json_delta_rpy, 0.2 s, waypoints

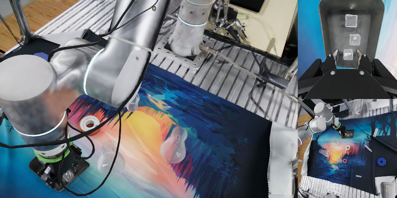R 762 -46 27, 0 0 -100, -100 6 0, 45. Camera 909 243 782, -56 -24 -79, -50 86 9

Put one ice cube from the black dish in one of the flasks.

{"arm": {"position": {"x": -0.8, "y": 1.7, "z": -2.6}, "rotation": {"roll": -0.1, "pitch": 0.1, "yaw": 0.1}, "grip": 0.03}}
